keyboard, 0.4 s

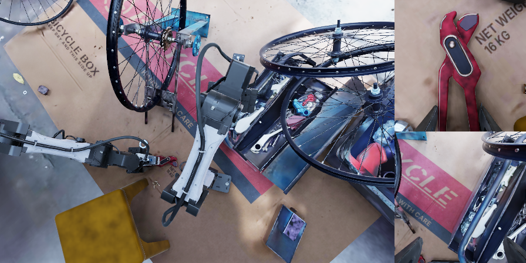R 28 707 247, 12 89 45, 97 -1 -23, 92. L -317 999 66, 46 89 -2, -4 0 -100, 49. Camera 1013, -11 98 18, 99 11 0

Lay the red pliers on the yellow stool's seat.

L> d7 r24 s6 e4 x43
